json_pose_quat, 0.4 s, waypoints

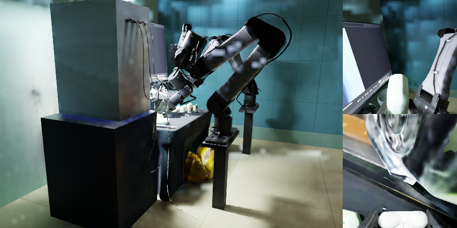R 358 114 14, 71 32 -63, 41 -91 -1, 57. L 214 158 294, 37 -91 19, -90 -40 -14, 20. Camera -209 1203 270, 40 -89 -21, -91 -41 0
{"right": {"position": [0.358, 0.114, 0.014], "rotation": [0.094, -0.882, -0.188, -0.422], "gripper": 0.057}, "left": {"position": [0.214, 0.158, 0.294], "rotation": [0.383, 0.500, -0.391, 0.671], "gripper": 0.020}}

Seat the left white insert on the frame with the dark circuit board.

{"right": {"position": [0.357, 0.113, 0.017], "rotation": [0.098, -0.881, -0.190, -0.422], "gripper": 0.048}, "left": {"gripper": 0.009}}
